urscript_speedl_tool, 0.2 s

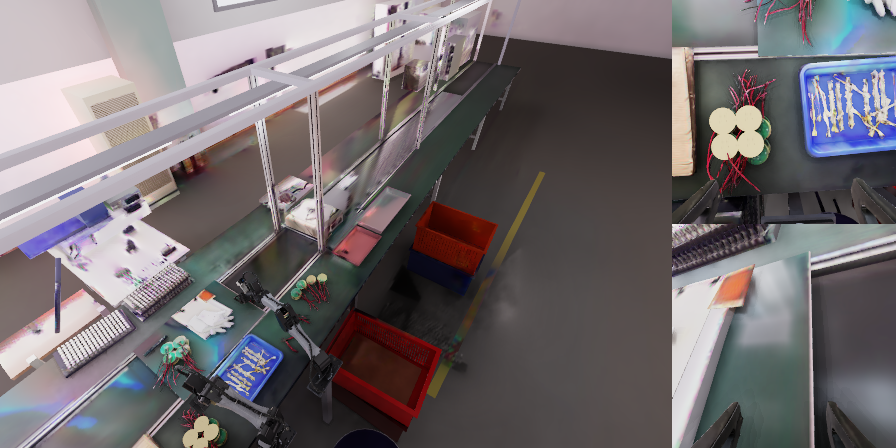R -606 1675 1156, -84 47 25, 43 33 84, 60. L -524 1395 485, -37 89 28, 57 -2 82, 93. Camera 1705, 0 68 74, 100 0 0

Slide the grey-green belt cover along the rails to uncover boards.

speedl(in_tool([-0.036, 0.008, 0.014, 0.00, -0.03, 0.01]), a=5) # right
rq_move(91) # right
speedl(in_tool([0.000, 0.000, 0.000, 0.00, 0.00, 0.00]), a=5) # left
rq_move(0) # left
